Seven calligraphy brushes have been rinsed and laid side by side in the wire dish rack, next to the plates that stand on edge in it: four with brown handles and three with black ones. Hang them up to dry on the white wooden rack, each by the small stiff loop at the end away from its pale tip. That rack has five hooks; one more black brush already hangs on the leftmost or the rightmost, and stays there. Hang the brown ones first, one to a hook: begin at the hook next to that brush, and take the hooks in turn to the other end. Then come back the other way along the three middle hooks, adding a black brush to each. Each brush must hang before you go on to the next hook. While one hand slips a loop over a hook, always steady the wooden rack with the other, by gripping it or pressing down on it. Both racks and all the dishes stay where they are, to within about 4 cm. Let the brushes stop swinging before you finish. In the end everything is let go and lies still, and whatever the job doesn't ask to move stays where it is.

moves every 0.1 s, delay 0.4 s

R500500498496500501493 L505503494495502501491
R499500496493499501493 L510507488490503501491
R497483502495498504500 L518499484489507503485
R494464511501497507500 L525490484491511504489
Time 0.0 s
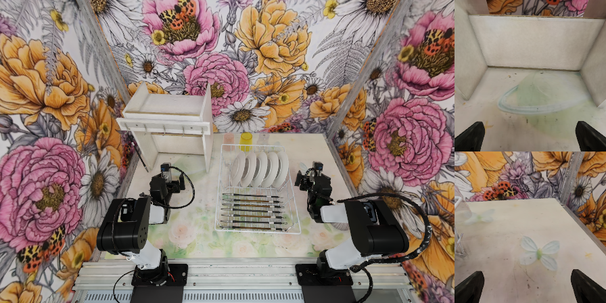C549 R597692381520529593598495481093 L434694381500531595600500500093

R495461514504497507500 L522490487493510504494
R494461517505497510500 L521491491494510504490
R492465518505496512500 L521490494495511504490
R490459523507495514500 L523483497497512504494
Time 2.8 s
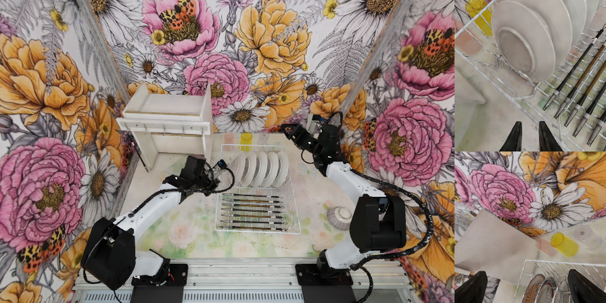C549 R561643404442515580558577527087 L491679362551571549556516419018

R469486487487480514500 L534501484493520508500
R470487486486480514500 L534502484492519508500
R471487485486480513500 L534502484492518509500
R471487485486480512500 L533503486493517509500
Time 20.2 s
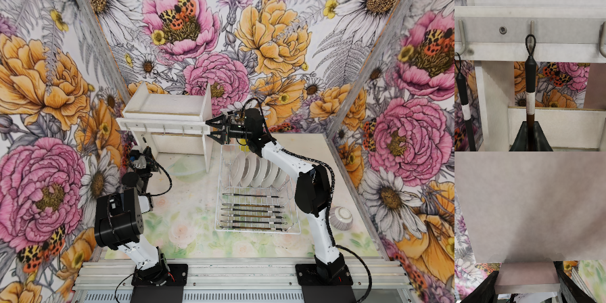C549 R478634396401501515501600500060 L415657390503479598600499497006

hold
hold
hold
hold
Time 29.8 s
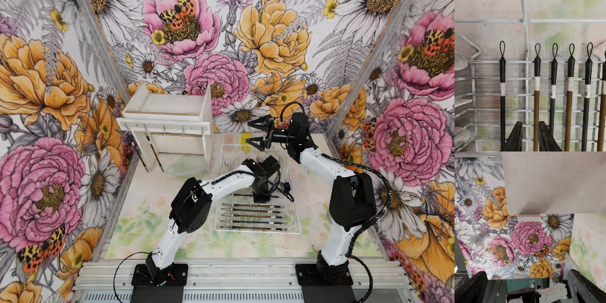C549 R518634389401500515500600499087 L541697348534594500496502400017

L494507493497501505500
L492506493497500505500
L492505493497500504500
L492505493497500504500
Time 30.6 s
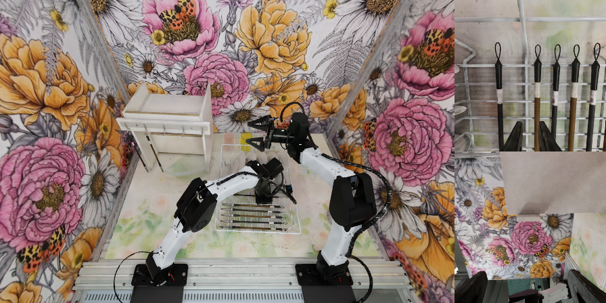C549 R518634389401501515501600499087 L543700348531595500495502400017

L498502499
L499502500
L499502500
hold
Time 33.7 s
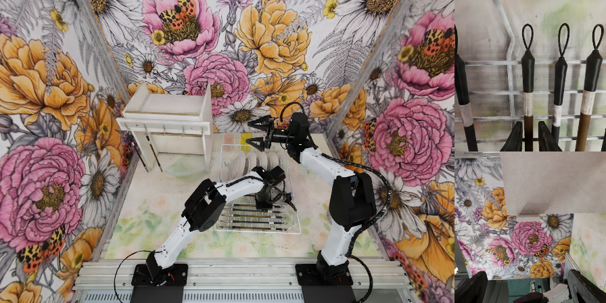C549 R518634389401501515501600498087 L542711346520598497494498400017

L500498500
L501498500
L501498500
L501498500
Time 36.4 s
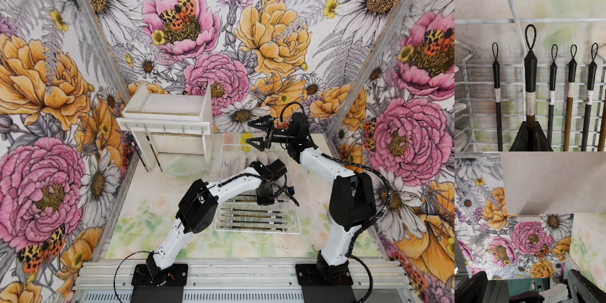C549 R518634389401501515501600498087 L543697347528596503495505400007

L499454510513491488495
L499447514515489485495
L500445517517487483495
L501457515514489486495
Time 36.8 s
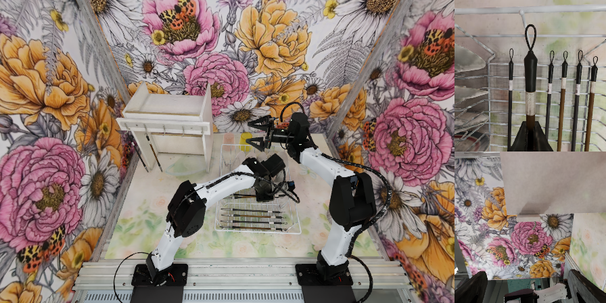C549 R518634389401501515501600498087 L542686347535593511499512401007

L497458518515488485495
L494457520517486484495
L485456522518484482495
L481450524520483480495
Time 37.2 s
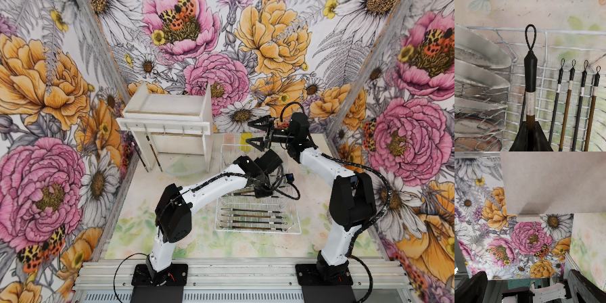C549 R518634389401501515501600498087 L540674350542587525511522403007

L475452525520484479495
L471456526520484479495
L465462527519484479495
L464464526519484480495
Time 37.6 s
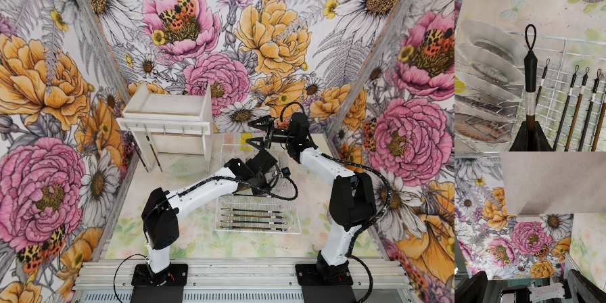C549 R518634389401501515501600498087 L536668352546580539524531408007

L464465524518486480495
L464465524518486480495
L463467522518487480495
L461469521518488480495
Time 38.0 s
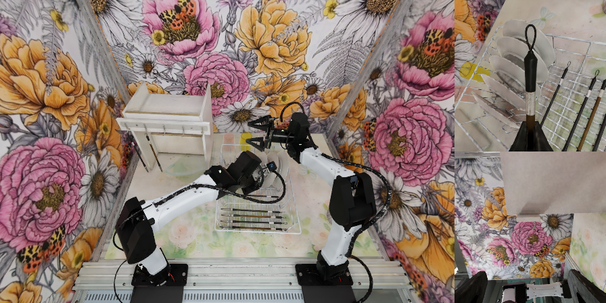C549 R518634389401501515501600498087 L525662356549568555540538417007

L461469519518488481495
L461469519518489481495
L462468517519490481495
L461470516519490481495
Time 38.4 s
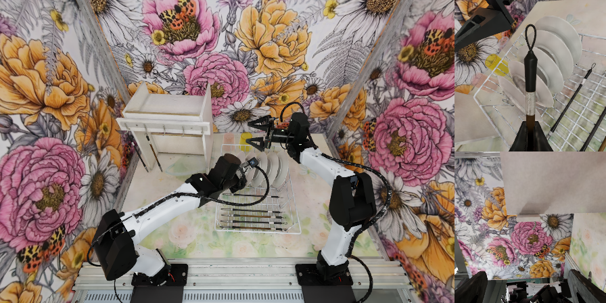C549 R518634389401501515501600498087 L512659361549556567555540427007

L461470515519491481495
L462469514519492480495
L462469513520493480495
L463469511520493481495
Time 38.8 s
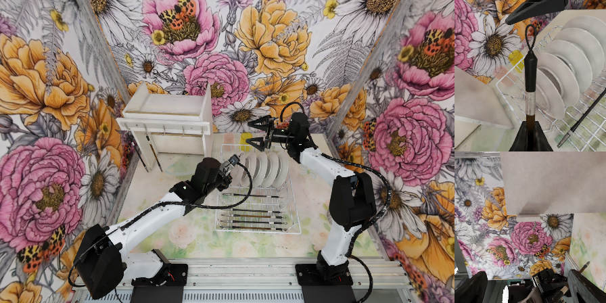C549 R518634389401501515501600498087 L498658365545543578568540439006

L463469509521494481495
L463468509521494481495
R489501502499501500500 L461467508522494482495
R478501504 L462466507523494482495
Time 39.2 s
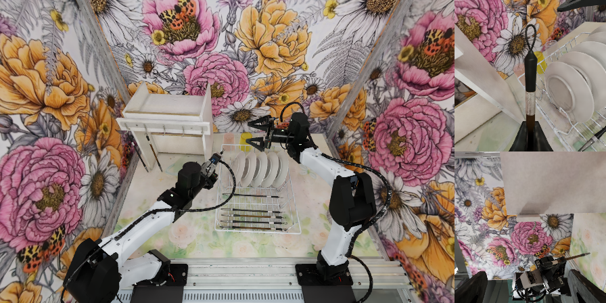C549 R518634389401501515501600498087 L484658370539530587580536451006

R465502506 L462466505524494483495
R455503507498502499500 L462466504524494483495
R453505507497502499500 L462470504523494484495
R455505508497503499500 L461474505522494485495
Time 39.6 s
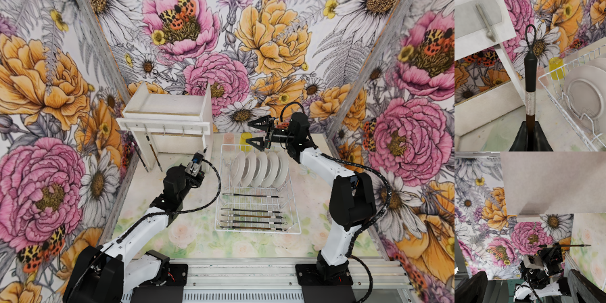C549 R518634390401501515500600499087 L470658374533517593589528463006

R460506509498503499500 L464478504521495487495
R462506510498503499500 L467479503520495488495
R466505509498503499500 L473479501519496490495
R469504507498503499500 L477479500518496491495
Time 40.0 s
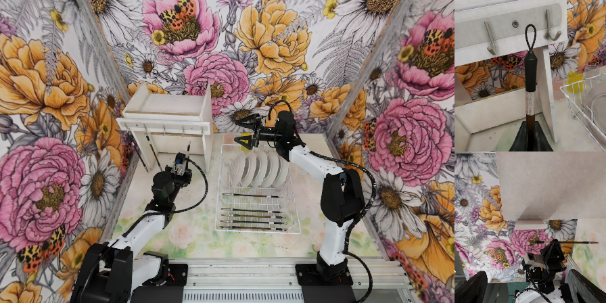C549 R505633391401500513500600499087 L457657377524502597595519476006

R474504505498502499500 L480479499516496493495
R477503504498502499500 L482481499515496494495
R481503504 L484483500513497495495
R483504504 L486485500512497496495
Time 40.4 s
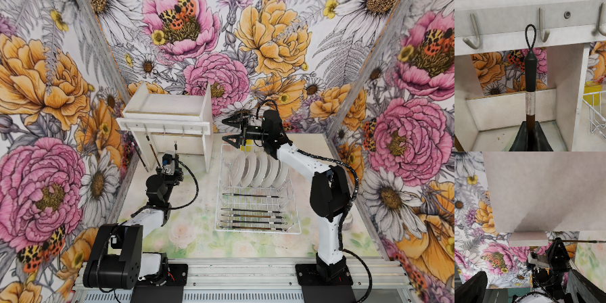C549 R493634393401500514500600499087 L445659381515493599599509486006

R485504503 L488484500511497497495
R485504502 L491482501512497498495
R486504501 L491480501511497498495
R487504501 L491479503511497499495
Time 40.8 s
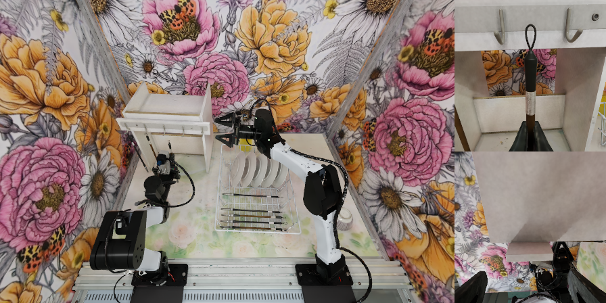C549 R486634395401500514500600499087 L440660384510488599599504490006

R487504501 L491476504512497499495
R488504501 L491475505512497499495
R487504501 L492477505511497500495
R487503501500500499500 L492476504510498500495
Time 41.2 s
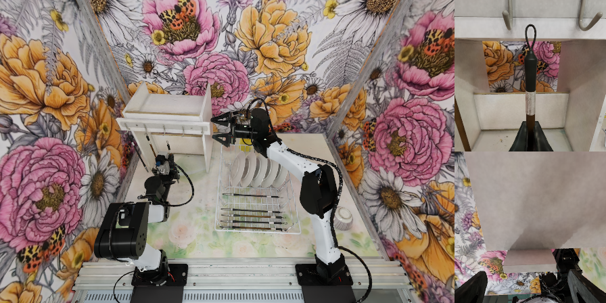C549 R483634395401501514500600499087 L439663385509488599600501491006

R490503500 L493476502511498501495
R493504500 L493477500510498501495
R495504499 L495479498509498501495
R496504499 L495478498510498501495
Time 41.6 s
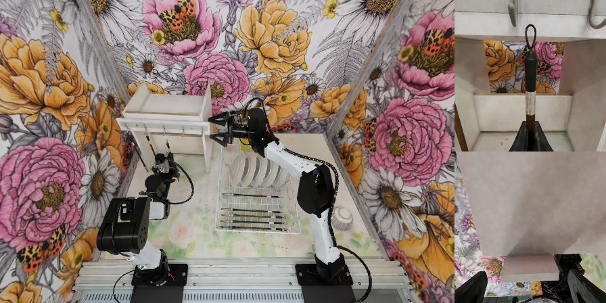C549 R480634396401501514500600499087 L438663388508487599600499492006

R496503499 L495478498510498501495
R496503499 L495477498510498501495
R496503499 L496479497509499501495
R497502499 L497483497507499501495
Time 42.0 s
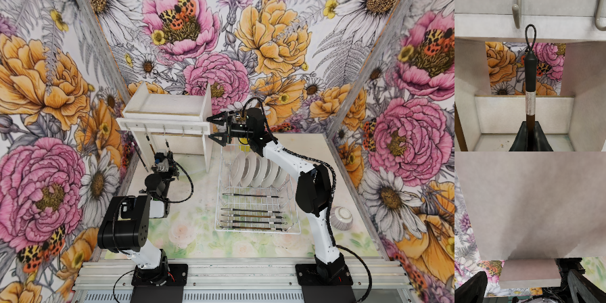C549 R479634396401501514500600499087 L437663389507486599600499493006

R498501500 L499489498505499501495
L500493499
L500496499
hold
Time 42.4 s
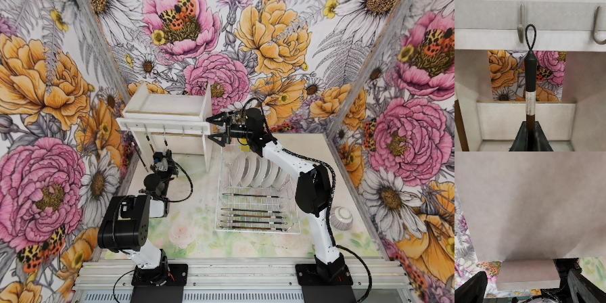C549 R478634396401501514501600498087 L436660389506481598600500494006

hold
L501502500
L501502500
L501502500
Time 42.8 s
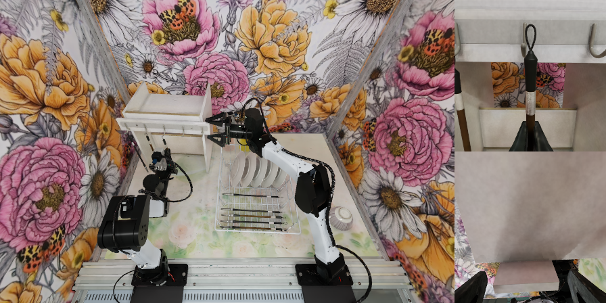C549 R478635396401502515501600499087 L436657388506477597600500494006

L501502500
L501502500
L501502500
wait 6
R500500500500500500465 L499503503
R500500500500500500465 L498503505
R500500500500500500481 L497504508498500499495
R500501500499500500492 L496505510
R500501500499500500493 L496504509
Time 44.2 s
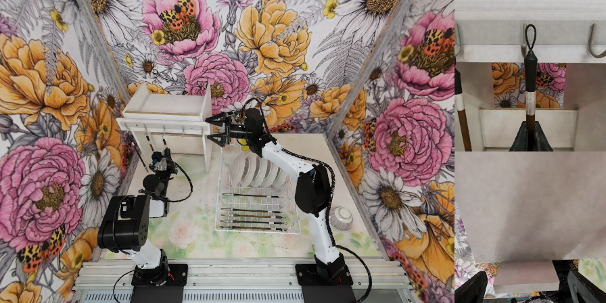C549 R478635396401502515501600499079 L436657388506477597600501494007

R500501500499500500493 L496505506
L496505504
L496504503
L496504503
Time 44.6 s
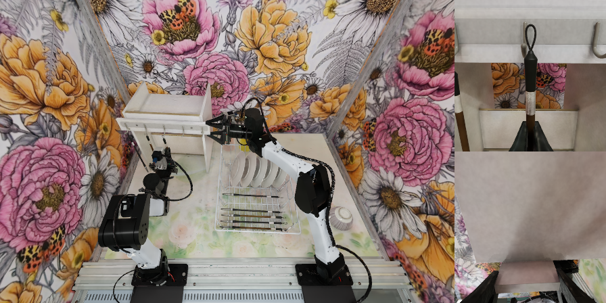C549 R478634396401501515501600499060 L436657390506477597600501495007

L497503503
L498503503
L500501502
hold
hold
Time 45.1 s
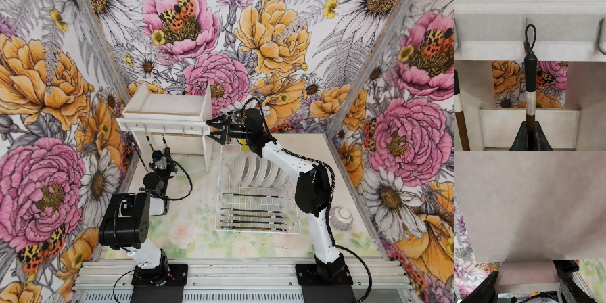C549 R478634396401501515501600499060 L435658390505478597600501495007

hold
hold
L500500502
L500501505
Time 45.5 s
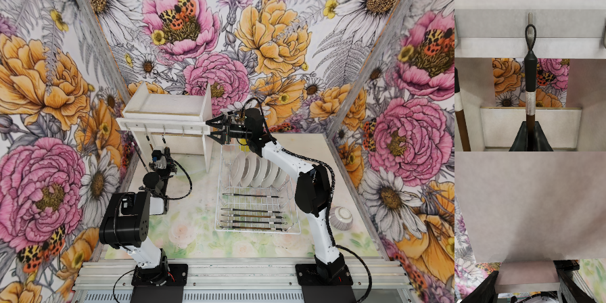C549 R478634396401501515501600499060 L435658391505479598600500495007

L499504506499499500495
L500506505
L500506504
L501506505499500500495
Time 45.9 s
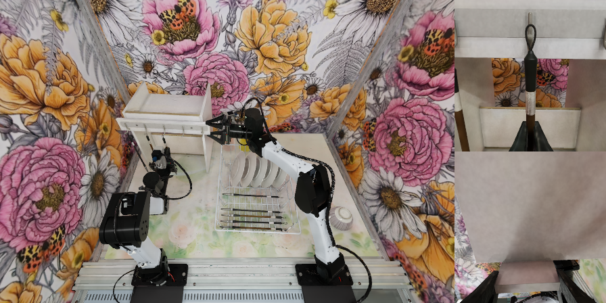C549 R478634396401501515501600499060 L435658391505479598600500495007

L500505505
L501504505499499500495
L501503505
L501502505
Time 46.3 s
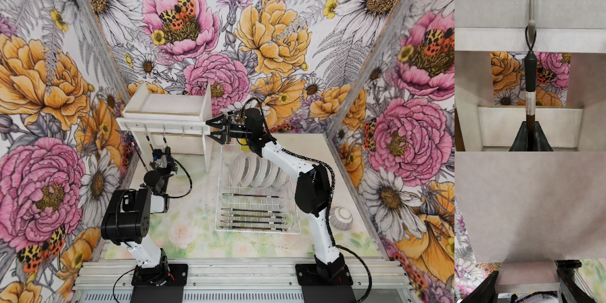C549 R478634396401501515501600499060 L435660393505480598600500495007

L501501506
L501499506501500501495
L501499505
L502500502
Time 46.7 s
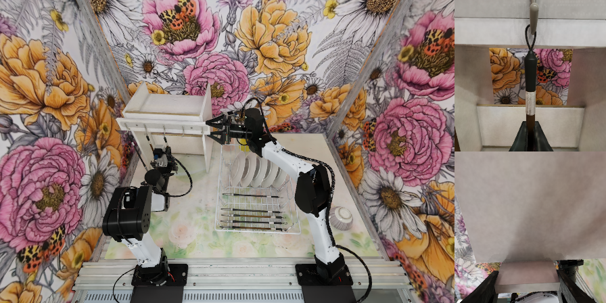C549 R478634396401501515501600499060 L434661395505481598600500495007

hold
hold
hold
L501500499500499500514
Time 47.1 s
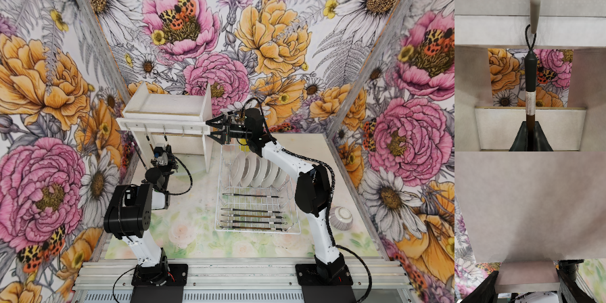C549 R478634396401501515501600499060 L435661397506481598600500494007

L501500499500499500512
L503503489498500502509
L505507479497502503500
R500501500500500500527 L515514470492506506500
R500501500500500500527 L523516466489509508500
R500501500501500500518 L533516468488513511500
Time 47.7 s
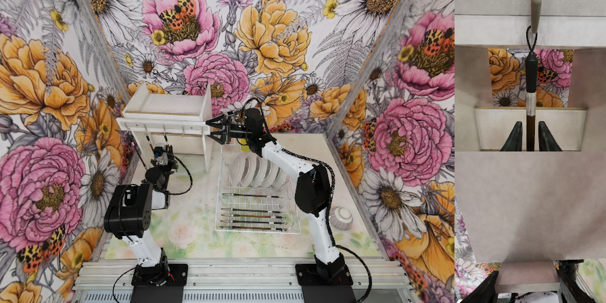C549 R478634396401501515501600499060 L434661397505481598600500495017

R500499500503500500500 L539521470486515512500
R511497498505500500500 L542527472483516513500
R522494496506499501500 L542531471482516514500
R534492492506498501500 L542530471482517514500
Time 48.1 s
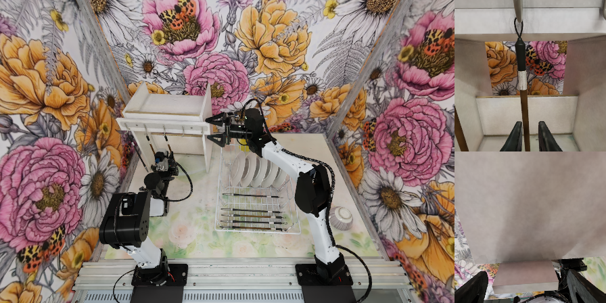C549 R478635396401502515501600495085 L437664389509487599600504491017

R546484490506498501500 L541532471481517514500
R553485490504499500500 L540533471481516514500
R553484490505499501500 L540532470482516515500
R546476485507497502500 L539529471483516515500
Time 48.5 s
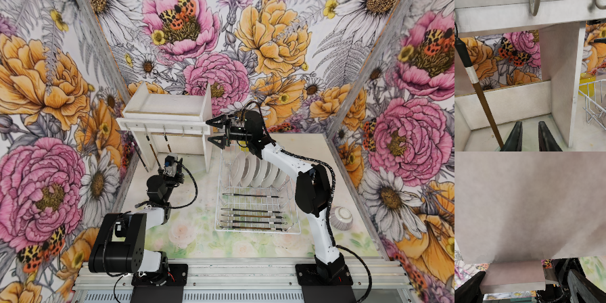C549 R479638396401501515501600496087 L449666381525499597596513476017

R541469481509496503500 L537524472484516515500
R536466480510496503500 L537517475486516514500
R533469482510497503500 L536513475487516513500
R527472484509497502500 L536513475488516513500
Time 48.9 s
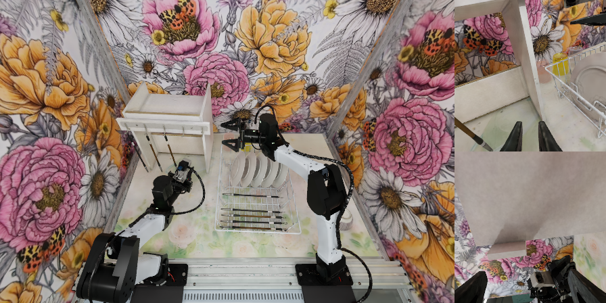C549 R495643396402505517503599490087 L462671373539516591589521458017

R524476485509497502500 L534514474488515514500
R520478486508497502500 L534513475488515514500
R519478487508498502500 L533512476488514514500
R517477487508498502500 L532513477488513514500
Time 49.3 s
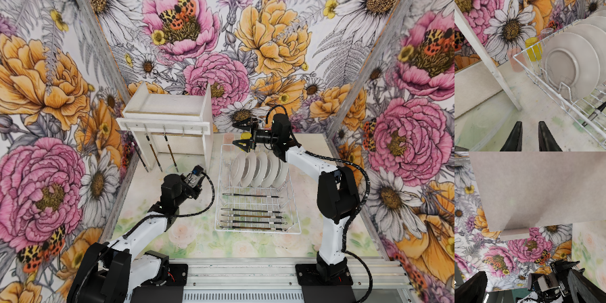C549 R506640394401504516502600491087 L475676366550533580577525441017

R515476488508498502500 L531517476487513515500
R514475488508498502500 L530519476486513515500
R513476488508498501500 L529518476486513515500
R513477488507498501500 L529517476487514515500
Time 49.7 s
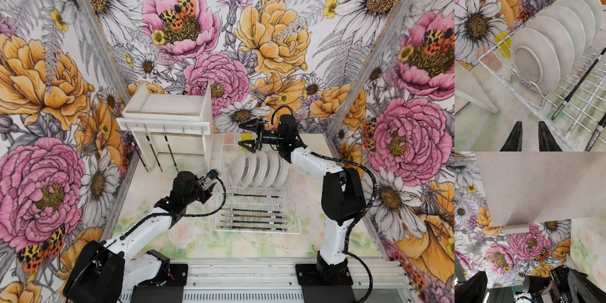C549 R511640393401503516502600491087 L487677359558547567562527427017

R513478488507498501500 L529517475487514515500
R513480488506499501500 L528517474487514516500
R513481489506499501500 L528517474486514516500
R510481489506499501500 L526518473486514516500
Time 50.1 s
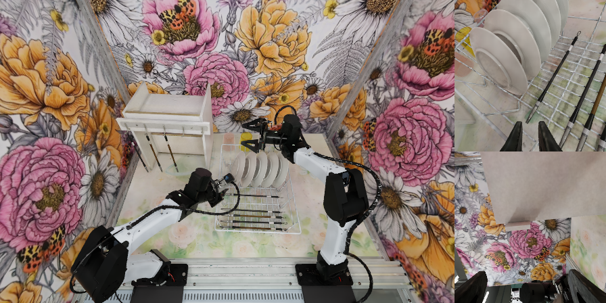C549 R514639393401503516502600492087 L500681353560561551547525415017

R507480490507499501500 L525518473486514516500
R505479490507498501500 L524520472486514517500
R504479490507498501500 L525519472486514517500
R504479490507498501500 L524519474487513516500
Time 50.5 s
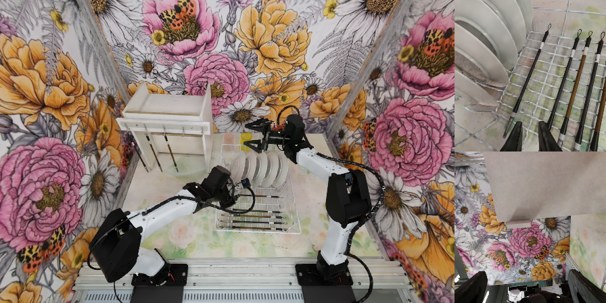C549 R517639392401503516502600492087 L512684347558574534529520407017

R505479490507499501500 L521519475487512516500
R504481492507499501500 L517518478489510514500
R503487495505500501500 L514517480490509513500
R501496498 L510516482491507512500
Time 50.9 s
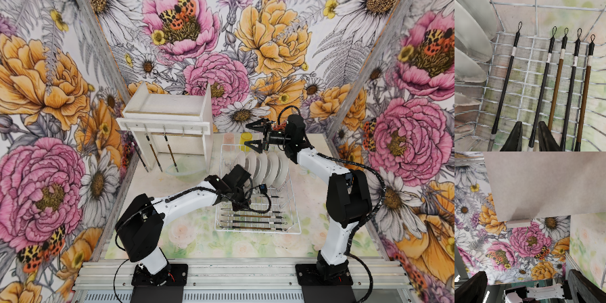C549 R517639392401503516501600492087 L524688342551584518514513402017

R500502501 L508515484492506511500
R500504502 L505514485493505510500
R500504502 L503514486493504510500
R500504502 L500513488494503509500
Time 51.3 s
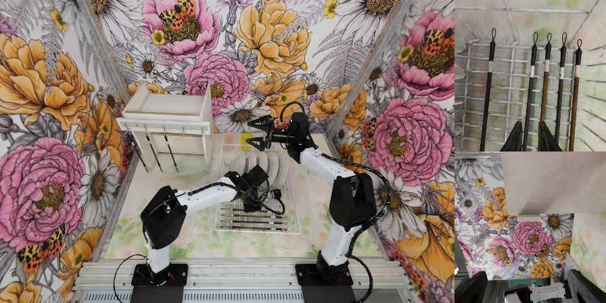C549 R518633389401501515500600499087 L533692338543590508503507400017

R500504502 L499512489495503508500
R500504502 L496512490496502508500
R500503502 L496511490496502508500
R500503502 L497511491497502508500
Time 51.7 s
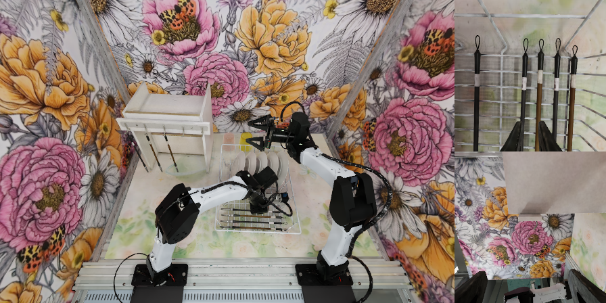C549 R518633389401500515500600499087 L538696337538592503498504400017

R500503501 L496511491497502508500
R499503501 L496512492497502508500
R499503501 L495512492497501508500
R499502501 L494509493497501507500
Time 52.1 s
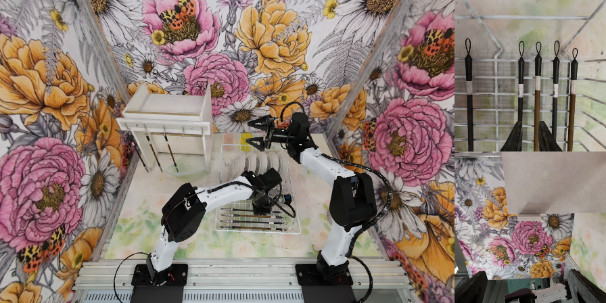C549 R518633389401500515500600499087 L540698336535594501497502400017

R499502501 L492507492497501506500
R499502501 L491505492497501505500
R499502501 L491504492497501505500
R499502501 L491504492497501505500
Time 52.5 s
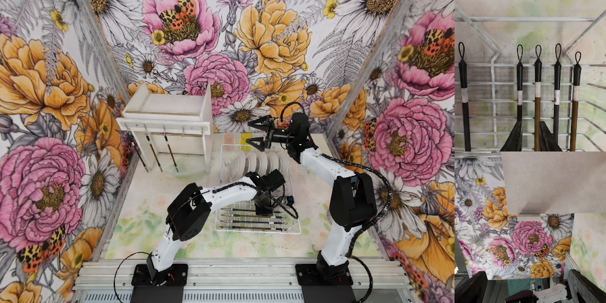C549 R518634389401500515500600499087 L542700336533595501496502400017

R500502501 L491504492497501505500
L493504493497501504500
L495503495498500503500
L497502497
hold
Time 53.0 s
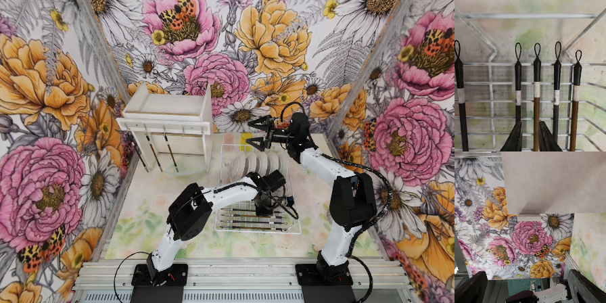C549 R518634389401500515500600499087 L542701336531595500495501400017

hold
hold
hold
L501504501500500502500
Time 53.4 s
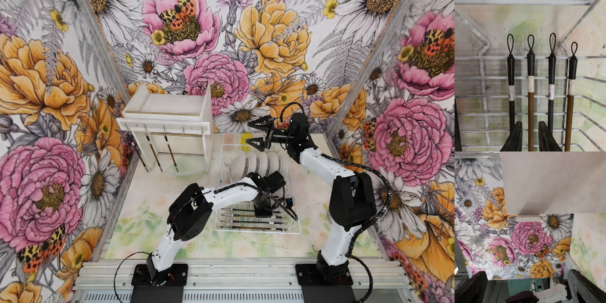C549 R518634389401501515500600498087 L540701334528596498495499400017

L501509501501500503500
L501511501501500504500
L500511500501500504500
L501508501501500503500
L501507501501499503500
